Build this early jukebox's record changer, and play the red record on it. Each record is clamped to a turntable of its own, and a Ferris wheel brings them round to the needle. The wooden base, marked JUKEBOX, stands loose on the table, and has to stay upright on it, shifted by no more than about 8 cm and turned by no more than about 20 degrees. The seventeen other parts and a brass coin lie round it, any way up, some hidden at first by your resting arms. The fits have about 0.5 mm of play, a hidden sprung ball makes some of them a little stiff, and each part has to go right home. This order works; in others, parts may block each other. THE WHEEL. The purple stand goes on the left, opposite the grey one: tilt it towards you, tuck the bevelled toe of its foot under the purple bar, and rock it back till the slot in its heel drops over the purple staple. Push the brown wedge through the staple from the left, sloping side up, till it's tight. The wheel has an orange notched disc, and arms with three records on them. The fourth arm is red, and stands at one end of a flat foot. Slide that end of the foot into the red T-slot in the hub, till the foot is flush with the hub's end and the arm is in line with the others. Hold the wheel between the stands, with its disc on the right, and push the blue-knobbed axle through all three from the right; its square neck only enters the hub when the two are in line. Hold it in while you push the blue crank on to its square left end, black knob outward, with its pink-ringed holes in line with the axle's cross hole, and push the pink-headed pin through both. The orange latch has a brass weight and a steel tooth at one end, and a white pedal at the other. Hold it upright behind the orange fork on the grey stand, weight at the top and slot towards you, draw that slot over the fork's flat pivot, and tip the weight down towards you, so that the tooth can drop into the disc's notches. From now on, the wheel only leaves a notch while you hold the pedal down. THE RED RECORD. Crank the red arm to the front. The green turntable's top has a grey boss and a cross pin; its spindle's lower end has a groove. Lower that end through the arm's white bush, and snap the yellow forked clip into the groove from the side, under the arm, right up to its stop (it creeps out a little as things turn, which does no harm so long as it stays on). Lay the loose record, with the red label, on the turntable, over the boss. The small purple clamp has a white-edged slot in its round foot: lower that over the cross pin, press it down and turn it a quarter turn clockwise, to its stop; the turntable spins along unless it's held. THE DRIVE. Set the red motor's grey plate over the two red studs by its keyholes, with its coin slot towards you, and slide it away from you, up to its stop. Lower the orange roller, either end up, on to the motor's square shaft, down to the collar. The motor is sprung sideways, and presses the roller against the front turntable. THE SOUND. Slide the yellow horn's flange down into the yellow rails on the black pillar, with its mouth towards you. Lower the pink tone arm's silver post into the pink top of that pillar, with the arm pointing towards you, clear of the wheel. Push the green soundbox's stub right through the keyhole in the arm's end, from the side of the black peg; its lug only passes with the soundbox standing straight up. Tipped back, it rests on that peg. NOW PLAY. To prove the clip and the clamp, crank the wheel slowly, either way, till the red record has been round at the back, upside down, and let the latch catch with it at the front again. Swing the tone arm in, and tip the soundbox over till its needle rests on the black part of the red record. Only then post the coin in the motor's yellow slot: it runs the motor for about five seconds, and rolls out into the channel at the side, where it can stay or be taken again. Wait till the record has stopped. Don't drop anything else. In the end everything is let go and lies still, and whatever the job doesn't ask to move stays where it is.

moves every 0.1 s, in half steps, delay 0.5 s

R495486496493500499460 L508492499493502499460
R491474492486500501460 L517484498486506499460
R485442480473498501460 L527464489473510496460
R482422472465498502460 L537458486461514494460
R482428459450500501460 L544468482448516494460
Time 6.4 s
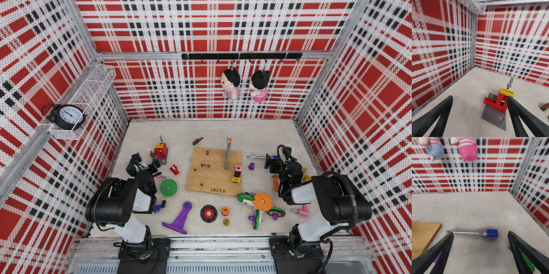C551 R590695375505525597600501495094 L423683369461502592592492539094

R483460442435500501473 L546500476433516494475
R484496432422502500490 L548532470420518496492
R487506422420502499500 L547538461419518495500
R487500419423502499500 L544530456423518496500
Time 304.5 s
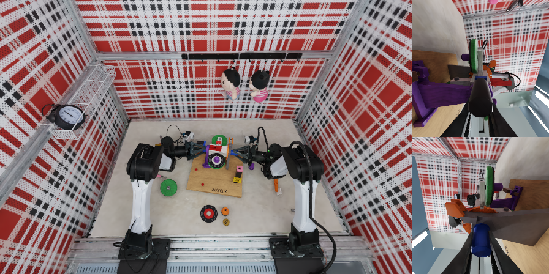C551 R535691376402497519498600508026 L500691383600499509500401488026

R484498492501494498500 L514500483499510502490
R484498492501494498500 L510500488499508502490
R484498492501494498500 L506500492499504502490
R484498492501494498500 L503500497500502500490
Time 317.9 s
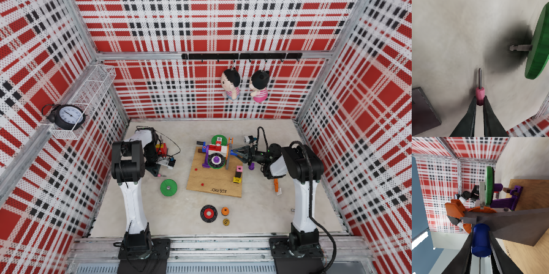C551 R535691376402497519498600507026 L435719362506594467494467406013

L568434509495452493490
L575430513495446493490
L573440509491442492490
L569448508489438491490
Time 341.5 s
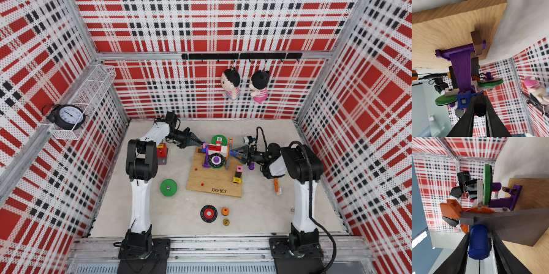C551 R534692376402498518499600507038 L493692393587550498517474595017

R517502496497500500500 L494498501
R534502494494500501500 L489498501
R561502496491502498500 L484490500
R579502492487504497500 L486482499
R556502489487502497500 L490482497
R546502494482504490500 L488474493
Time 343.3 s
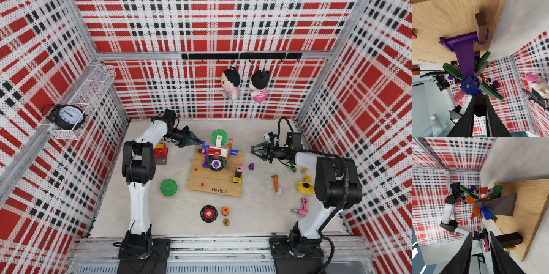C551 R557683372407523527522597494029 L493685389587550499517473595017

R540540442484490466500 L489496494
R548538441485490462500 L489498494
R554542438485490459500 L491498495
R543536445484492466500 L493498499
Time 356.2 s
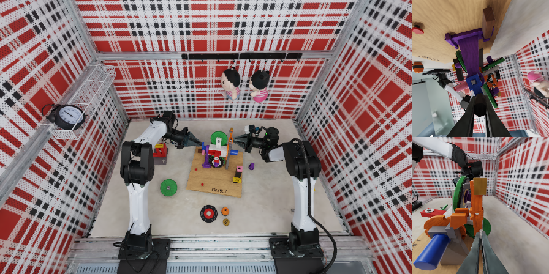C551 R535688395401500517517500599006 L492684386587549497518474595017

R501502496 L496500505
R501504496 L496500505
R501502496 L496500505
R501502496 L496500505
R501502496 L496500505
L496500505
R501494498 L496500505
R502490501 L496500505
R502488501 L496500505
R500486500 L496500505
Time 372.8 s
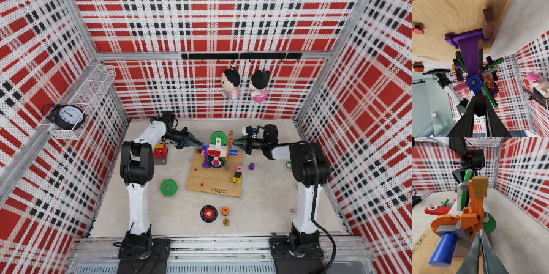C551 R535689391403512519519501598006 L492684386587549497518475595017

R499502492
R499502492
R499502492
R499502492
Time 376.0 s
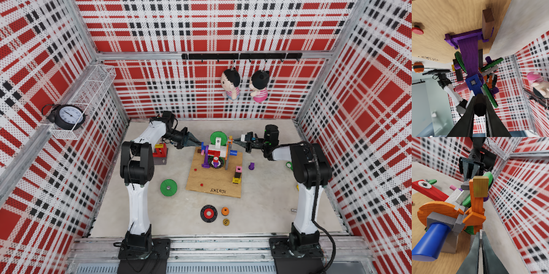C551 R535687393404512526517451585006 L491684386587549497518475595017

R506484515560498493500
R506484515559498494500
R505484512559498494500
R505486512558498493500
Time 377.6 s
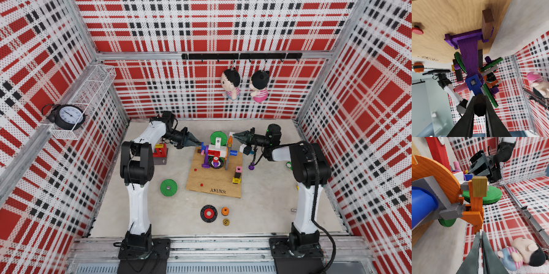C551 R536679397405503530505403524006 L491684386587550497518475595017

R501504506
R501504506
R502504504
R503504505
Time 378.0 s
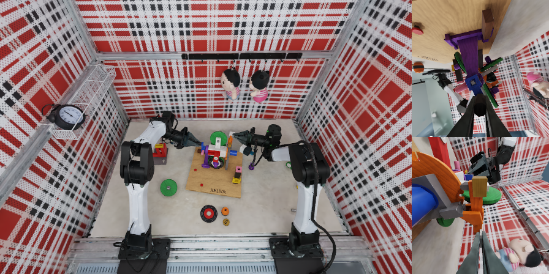C551 R536679397404501529505402520006 L491684386587550497518475595017

R502504504
R502504504
R502504504
R502504504
R502504504
R502504504
R502504504
R500504503
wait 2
R500500500500502500490
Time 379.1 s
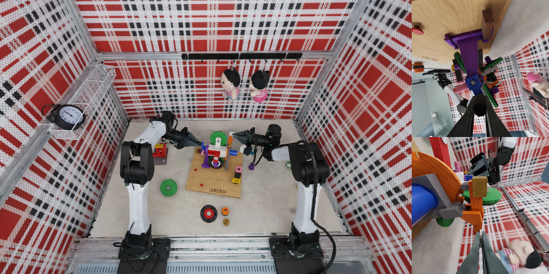C551 R536679397404501528505402520006 L491684386587550497518475595017

hold
R500498500500500500515
R500498500500500500515
R500498500500500500512
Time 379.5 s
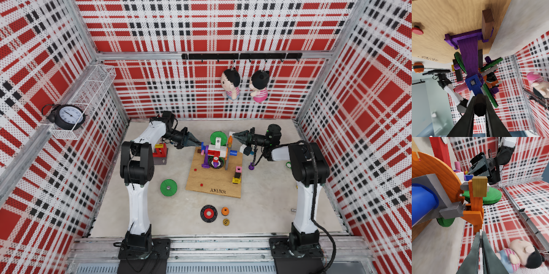C551 R536679397404501528505402521006 L491684386587550497518475595017

hold
hold
hold
hold
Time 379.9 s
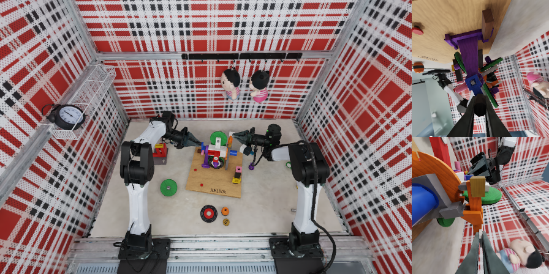C551 R536679397404501529505402521013 L491684386587550497518475595017

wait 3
L499498502
L497498500
L497498497
L497498495
L496498492
L496498489
L496498486
L494498485
L496500483
L496500483
L497500482
L497502479
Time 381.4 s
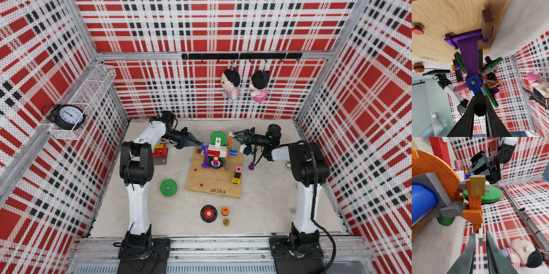C551 R536679397404501529505402521019 L491684386586550497518474595017

L497502479
L498504477
L498504480
L500504482494502498490
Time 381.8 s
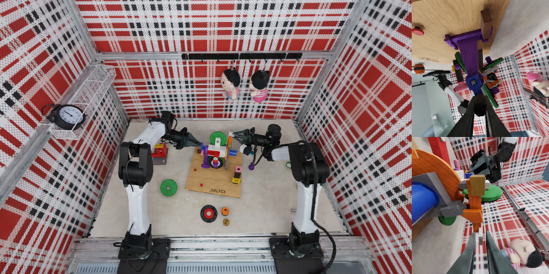C551 R536679397404501529505402521019 L491684385586550499517473595017

L500502482494502498490
L498504483494502498490
L500504482494502498490
L500504482494502498490
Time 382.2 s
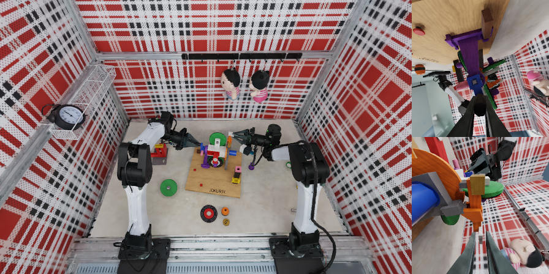C551 R536679397404501529505402521019 L490684385586551499517472594017

L500504482494502498490
L498504483494502498490
L499502486494502498490
L498502490494502498490
L497500495494502498490
L496500499493502496490
L497500497494502498490
L499500494494502495490
L504502493495504493490
L506502489496504492490
L505502488496504492490
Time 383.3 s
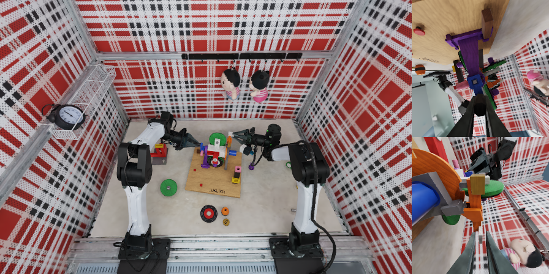C551 R536679397404501529505402521019 L490684385586551500517472594017

L504502485496504492490
L504504483496504492490
L504504480496504492490
L504504480495504493490
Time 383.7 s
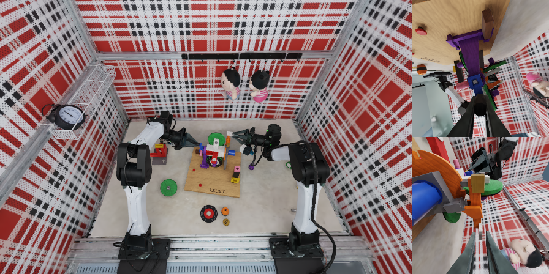C551 R536679397404501529505402521019 L489684385585553500517473595017

L503504477495504493490
L503504477494504495490
L503504477494504495490
L503504477494504495490
L503504477494504495490
L503504477494504495490
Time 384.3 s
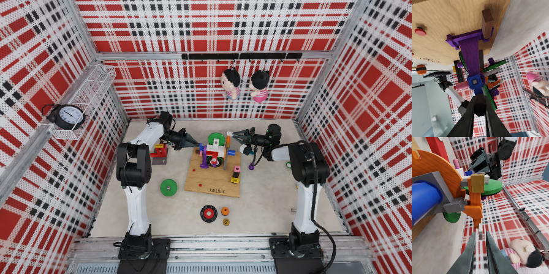C551 R536679397404501529505402521019 L489684384586552500517472595017

L505504478494504495490
L504506480494504495490
L504506480491504495490
L502504481491504495490
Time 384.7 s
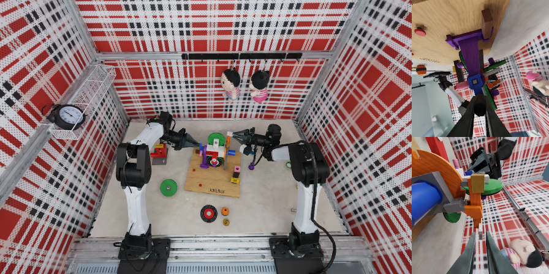C551 R536679397404501529505402521019 L489684384586551500517472594017

L501504486493504496490
L498502493493504496490
L497500497493504496490
L497500500491504495490
L500502497494504492490
L505502494495504491490
L506502492496504489490
L506504489496504489490
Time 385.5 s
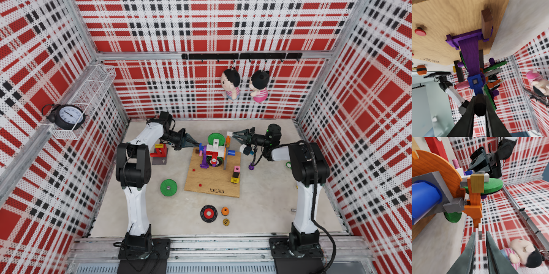C551 R536679397404501529505402521019 L488684384585552500517472594017

L506504487496504489490
L506506484496504489490
L505506481495504491490
L504506480496504492490
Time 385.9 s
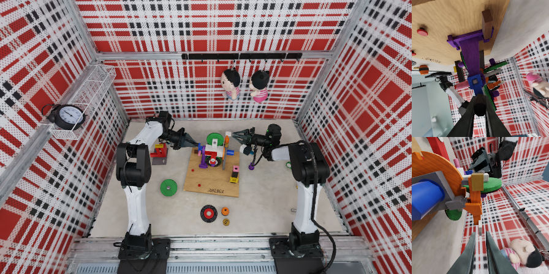C551 R536679397404501529505402521019 L487684384584553499518473595017

L505504478495504493490
L504504480495504493490
L505504481494504495490
L505506481494504495490
L505504481494504495490
L505504481494504495490
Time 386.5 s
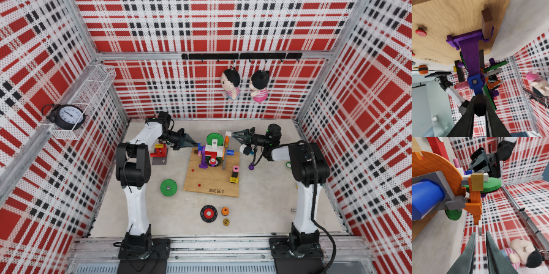C551 R536679397404501529505402521019 L487684384585552500517472595017

L505504481494504495490
L505504481494504495490
L503504484494502495490
L503504487494502495490
L498502493494498495490
L496500499494496495490
L496500499494496495490
L495500496494498495490
L495500493494498495490
L495500491494498495490
L496502489495498496490
L496502486495498496490
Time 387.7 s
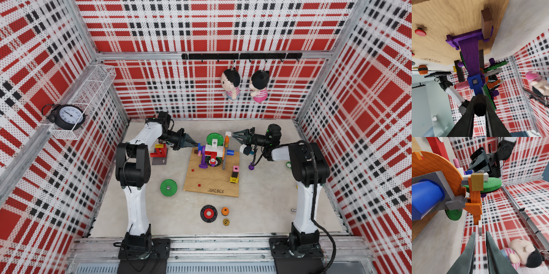C551 R536679397404501529505402521019 L487684384586552500517473595017

L496502483495498496490
L494502485495498496490
L496502483494498495490
L497504482493500496490
L498504480493500496490
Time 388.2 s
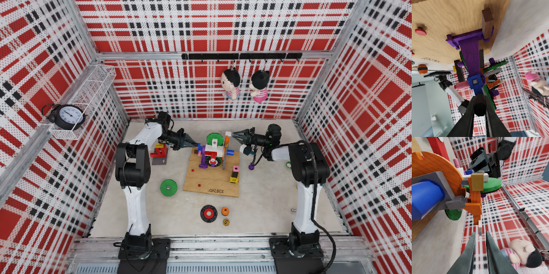C551 R536679397404501529505402521019 L487684384586551500516472595017

L500504482493500496490
L500504482493500496490
L500504482493500496490
L500504482491500495490
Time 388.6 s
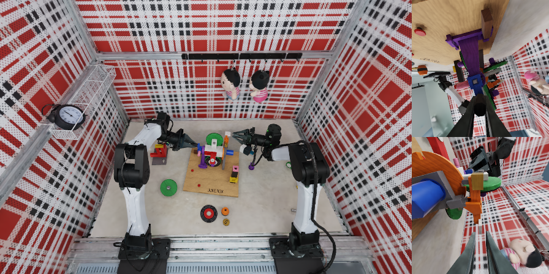C551 R536679397404501529505402521019 L486684384586551502515471595017

L501504483491500495490
L501504483491502495490
L501504483491502495490
L501504483491502495490
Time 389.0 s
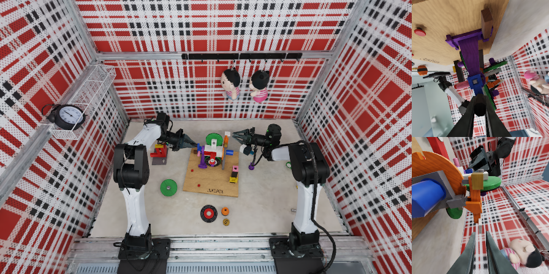C551 R536679397404501529505402521019 L486684384586551502515471594017

L501502486491502495490
L499502489491500495490
L498502493491500495490
L496500499491500495490
L497500495491500495490
L498500493491502495490
L500502490492502494490
L503502490495502493490
L503502487495502493490
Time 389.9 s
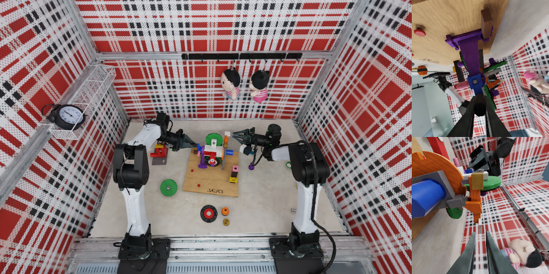C551 R536679397404501529505402521019 L486684384586551503515471594017

L504504485495504493490
L504504483495504493490
L504506480495502493490
L504506480495502493490
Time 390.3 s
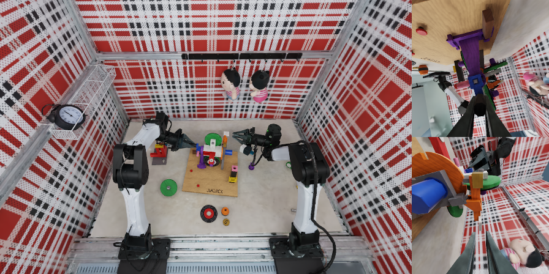C551 R536679397404501529505402521019 L485684383585552502514472595017

L504504480495504493490
L502504481494504495490
L502504481492504494490
L502504481492504494490
L505504481492504494490
L505504481491502495490
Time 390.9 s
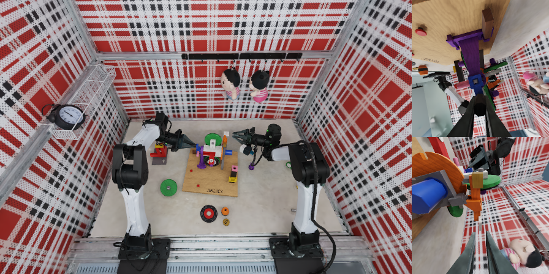C551 R536679397404501529505402521019 L485684383586552503514471595017

L504504483491502495490
L504504485491502495490
L505502488489500494490
L505502488487500494490
L505502488487500494490
L504502485487500494490
L507504482485500496490
L504504480485500496490
L503506477485500496490
L505506478488502495490
L505506478488502495490
L505506478488502495490
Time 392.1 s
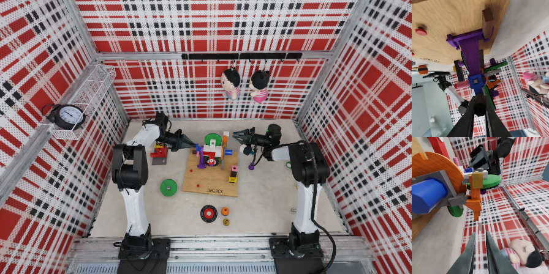C551 R536679397404501529505402521019 L485684383586551503514472595017

L505506478485500496490
L505506478485500496490
L505506478488502495490
L505506478488502495490
L504506480488502495490
L503504484491502498490
L502502491496500499490
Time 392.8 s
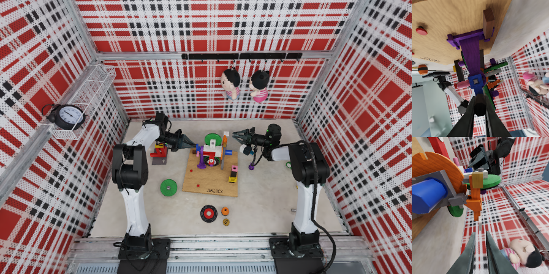C551 R536679397404501529505402521019 L485684383586551503513473595017

L501500496497500500490
L500498500500500500490
L500498500500500500514
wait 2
L514500493500504500489
L527504489498508499489
L524508486496506499494
L522510482493506499500
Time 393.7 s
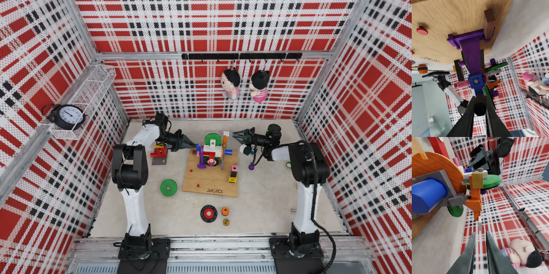C551 R536679397404501529505402521019 L484684383586552504512473595023

L521510484493506499500
L514510486491504498500
L509510486491502498500
L507510488491502498500
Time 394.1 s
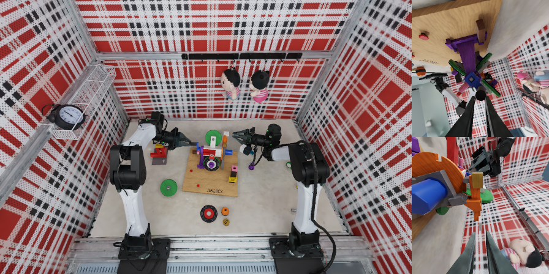C551 R536679397404501529505402521019 L481682386585552508510470595019

L505510488491502498500
L505510488491502498500
L505510488491502498500
L505510488491502498500
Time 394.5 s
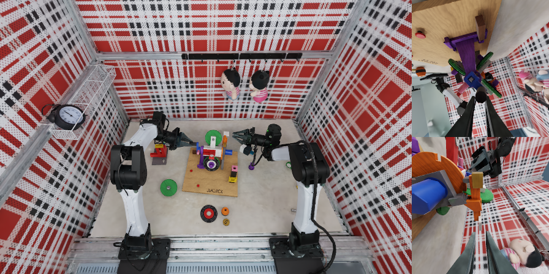C551 R536679397404501529505402521019 L483682385585552507511469594019

L503510490491502498500
L503510490491502498500
L502510491490502497500
L499510494487502494500
L499510492487502494500
L499512492488502493500
L499512492489502494500
L499514489489502494500
L497514487491502495500
L496516486491500495500
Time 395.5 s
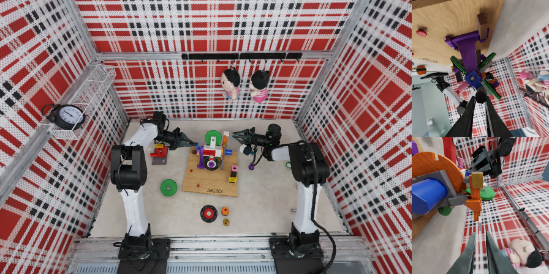C551 R536679397404501529505402521019 L483682385585552506512471595019

L496516489493500496500
L495518491491500498500
L494516495
L492514501
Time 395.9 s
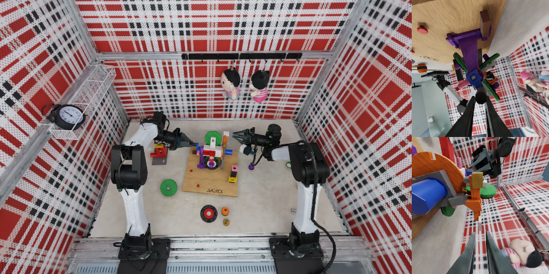C551 R536679397404501529505402521019 L483682384586551504512472595019

L491514505
L489514507
L491514508
L491512508
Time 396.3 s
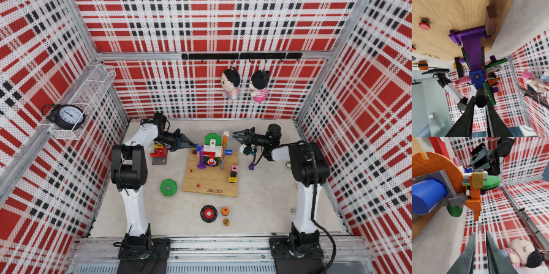C551 R536679397404501529505402521019 L484682382587549502512475596019

L491512508
L491510508
L492508506
L495504503
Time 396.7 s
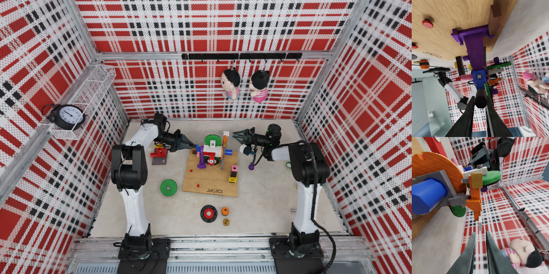C551 R536679397404501529505402521019 L484682381587549501513476596019

L496504502
L496502502
L496502502
L501494498
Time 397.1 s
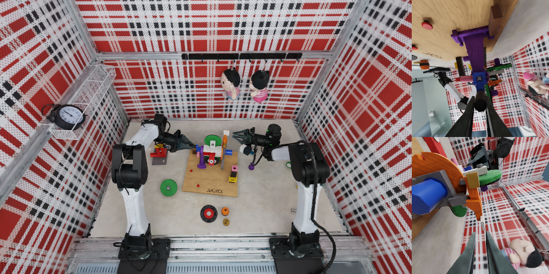C551 R536679397404501529505402521019 L484683382587549500513476596019

L505488494502502501500
L505488494502502501514
L504488495502500501514
L504486498502500501508
L504482501
L506480502
L505478504505500497500
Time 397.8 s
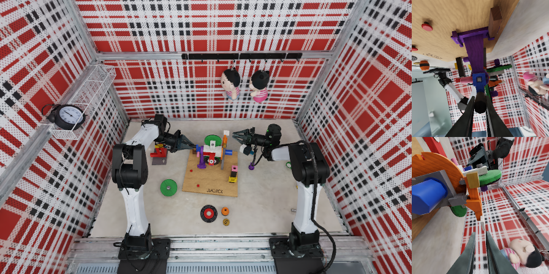C551 R536679397404501529505402521019 L484684381587550500513477596025

L505478504505500497500
L503478505505500497500
L505480504505500497500
L502480504
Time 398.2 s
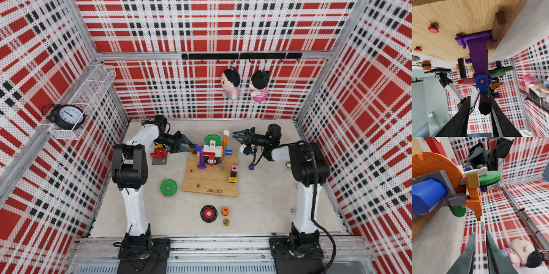C551 R536679397404501529505402521019 L484685381586551500513478597033

L502480504
L502480504
L503482503
L502488501
L502494501
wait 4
R515498494 L480494502
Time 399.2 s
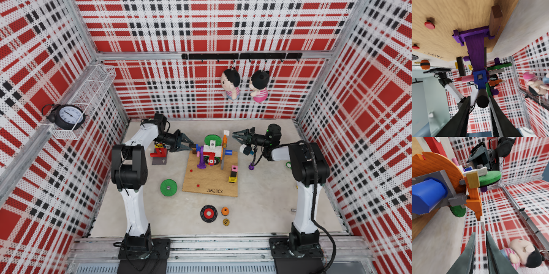C551 R536679397404501529505402521019 L484682381587550501513477596033

R529496490 L462484502
R530476473503506500500 L452476499
R527458455504510498500 L439482496
R499442445507512498500 L458502488492502501500
R480432449511516496500 L479520485489502501500
